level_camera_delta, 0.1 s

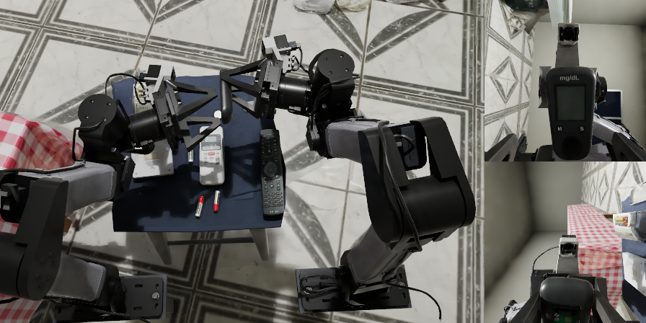R -31 630 387, -98 0 20, 0 100 -2, 48. L -62 633 339, 95 1 32, 0 -100 4, 92. Camera 814, -1 93 36, 100 1 0

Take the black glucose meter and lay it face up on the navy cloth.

R500500500500500500478 L511496502503498501501
